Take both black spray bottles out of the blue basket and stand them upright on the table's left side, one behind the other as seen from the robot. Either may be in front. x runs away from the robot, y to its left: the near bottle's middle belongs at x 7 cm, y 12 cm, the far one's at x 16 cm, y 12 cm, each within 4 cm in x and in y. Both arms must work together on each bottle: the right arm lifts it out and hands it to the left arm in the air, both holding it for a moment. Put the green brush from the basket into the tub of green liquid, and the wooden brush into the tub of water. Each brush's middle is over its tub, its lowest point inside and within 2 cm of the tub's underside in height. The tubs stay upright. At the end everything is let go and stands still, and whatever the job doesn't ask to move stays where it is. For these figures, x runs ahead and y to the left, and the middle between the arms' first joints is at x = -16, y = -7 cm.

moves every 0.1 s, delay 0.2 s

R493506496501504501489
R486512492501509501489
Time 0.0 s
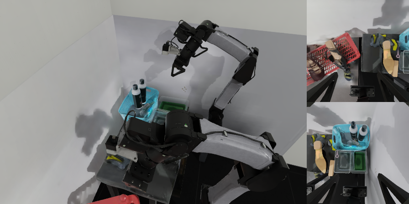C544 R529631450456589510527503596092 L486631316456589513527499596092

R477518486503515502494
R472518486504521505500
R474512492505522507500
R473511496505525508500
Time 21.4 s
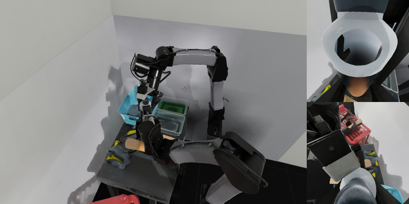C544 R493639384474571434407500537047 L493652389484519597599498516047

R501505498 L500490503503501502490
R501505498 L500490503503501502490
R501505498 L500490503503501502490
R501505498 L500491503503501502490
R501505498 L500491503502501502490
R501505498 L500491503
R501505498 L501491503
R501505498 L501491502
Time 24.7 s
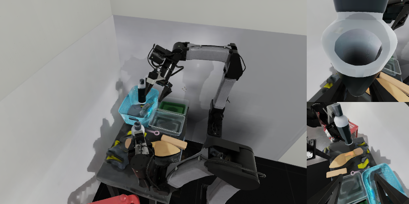C544 R501641408453566441419495559075 L485661364478511597598499522046

R509528527500519490500 L509533473501501496490
R509530531500521489500 L510537475501502497490
R510532533499522489500 L509541474501501495490
R510532536499523489500 L510547479500501495490
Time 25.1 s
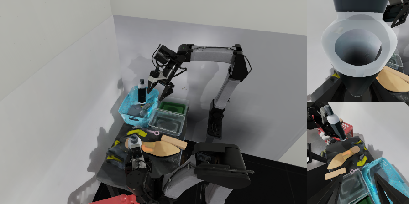C544 R503644413446564446428497569075 L482667353476510597597499524046

R511533537499525489500 L512548486500502496490
R510532534499523489500 L514545492500502496490
R511533536499525490500 L514542493500501496490
R511534540499527490500 L514537494
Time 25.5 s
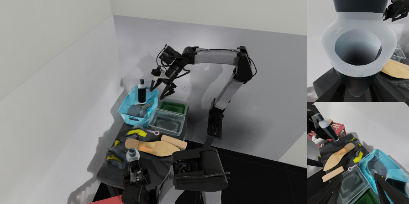C544 R505647420439564453439500579075 L481677347476510597597498525046

R514537545498531490500 L514534495
R514537547498532490500 L515531496501501496490
R514537548498533490500 L514520497501501497490
R513536548497533491500 L514512498501501497490
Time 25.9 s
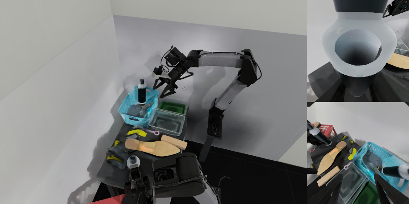C544 R507652430430563467459503591075 L481689346476510597597498524046

R514537549497533491500 L513508498501500496490
R515537549497534491500 L513509497501500494490
R512536548497533491500 L514510497501500492490
R509536548497531492500 L515512497501500491490
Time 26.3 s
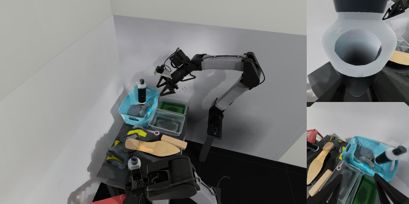C544 R510658441425564484485506599075 L480690346476509597597502524046

R500534542498525492500 L515512497501500490490
R493535536498519492500 L515512497501500490490
R490536529498514491500 L515512497501500490490
R492534525498512491500 L514512497501500490490
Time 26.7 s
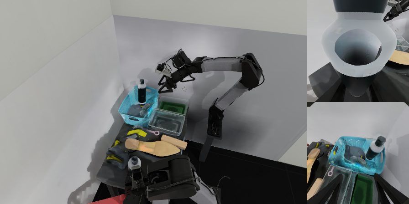C544 R509661451423563499506508599075 L480690346476509597597503524046

R496526521500510492500 L514512497501500490490
R497522519500509493500 L514512497501500490490
R497520518500509493500 L514512497501500490490
R496521518500508492500 L514512497501500490490
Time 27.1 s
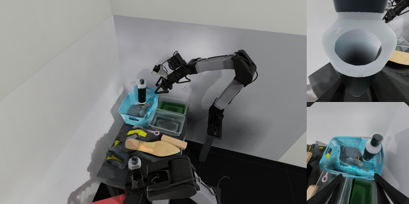C544 R505666455424565502511510599075 L481690346476509597597503523046

R496520518500508492500 L514512498501500490490
R496520517500507493500 L512511499501500492490
R497521515500507493500 L507507500500500494490
R498521514500507492500 L504504500500500496490
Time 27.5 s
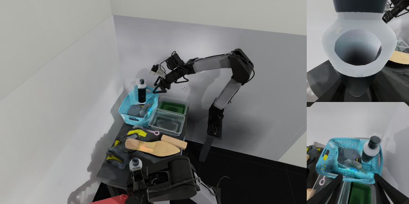C544 R503667457424564503512510599075 L483691345477509597597499524046

R500520513500507492500 L503503500500500497490
R502518512500507492500 L503502500
R504519511500507492500 L503501500
R504519511500507492500 L503501500
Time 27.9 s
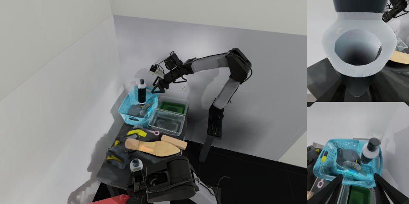C544 R501668458423564503512510599075 L483693346477510597597497524046

R504519511500507492500 L503501500
R504519511500507492500 L503501500
R504519510500507492500 L503501500
R505519510500507492500 L502501500
R505517509500506493500
R505515508500505494500
R505514508500505494500
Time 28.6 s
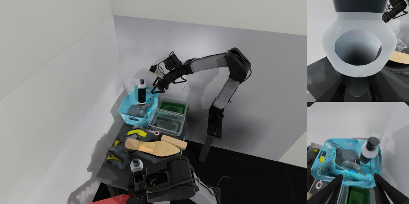C544 R501669459424565504514509599075 L484693346477510597597495524046

R505515508500505494500
R505515508500505494500
R505514508500505494500
R505514508500505494500
R505515508499505494500
R505515508499505494500
R505514508500505494500
R504514508500505494500
R505514508500505494500
R505514508500505494500
R504514508500504494500
R504514508500504494500
R504514507500504494500
R505514507500504494500
R505514507500504494500
R505514507500504494500 L500500500
R505514508500504494500 L500502500
R505514507500504494500 L500503500
R504512507500504495500 L500504500
R504510506500504495500 L500505500
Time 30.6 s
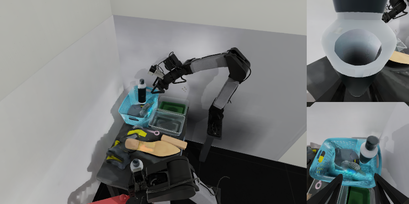C544 R501670459425566505515509598075 L484693346477510597597494523046

R504510506500504495500 L500506500
R504509506500504496500 L500507500
R504509505499503496500 L500509500
R504510505499503496500 L500510500
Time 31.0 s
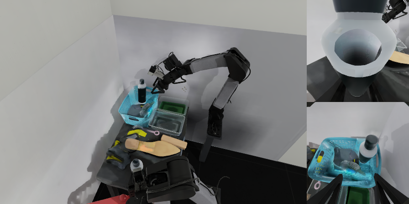C544 R501670459426567506515509598075 L484693346477510597597494523046

R504510505499503496500 L500511500
R504509505499503496500 L500511500
R504510505499503496500 L499512500
R504509505499503496500 L499513500
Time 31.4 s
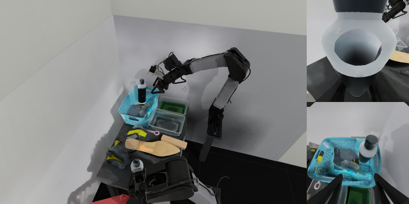C544 R501670459426567506515509598075 L484694346477510597597496523046

R504510505499503496500 L499514500
R504509505499503496500 L500500500500500500490
R504510505499503496500
R504510505499503496500
